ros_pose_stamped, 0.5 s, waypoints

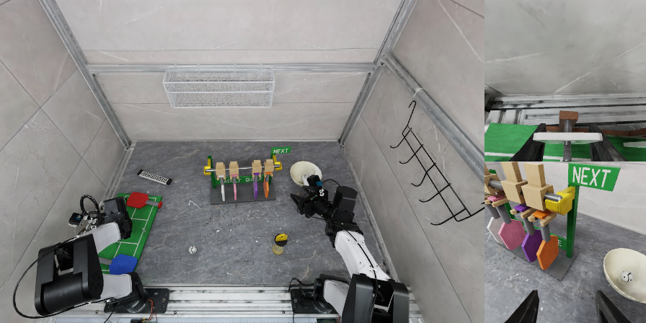R 324 -252 168, 77 54 -34, 58 -81 1, 58. L 207 516 80, 7 87 -48, 100 -6 5, 43. Camera -128 -44 890, 64 0 -77, 0 -100 0
right_pose: {position: {x: 0.3236, y: -0.2523, z: 0.1681}, orientation: {x: -0.780, y: -0.253, z: -0.547, w: 0.170}}
right_gripper: {position: 0.0575}
left_pose: {position: {x: 0.2071, y: 0.5156, z: 0.0802}, orientation: {x: -0.619, y: -0.599, z: -0.382, w: 0.334}}
left_gripper: {position: 0.0430}

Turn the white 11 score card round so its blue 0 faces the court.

right_pose: {position: {x: 0.3234, y: -0.2521, z: 0.1680}, orientation: {x: -0.780, y: -0.254, z: -0.546, w: 0.171}}
right_gripper: {position: 0.0586}
left_pose: {position: {x: 0.2077, y: 0.5161, z: 0.0803}, orientation: {x: -0.618, y: -0.600, z: -0.383, w: 0.335}}
left_gripper: {position: 0.0704}
